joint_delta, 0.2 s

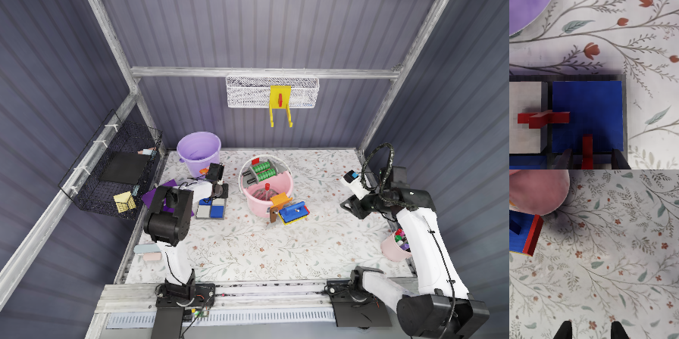R joints -8 60 63 -67 -24 -37, 239 -271 230, 47 34 -81, 56 -83 -3, 28. L joints -14 107 62 -16 -5 -10, 425 220 41, 49 -2 -87, -4 -100 0, 29. Camera -141 71 878, 64 -2 -76, -2 -100 1

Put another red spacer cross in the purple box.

R500500500500500500501 L500499498504497502471
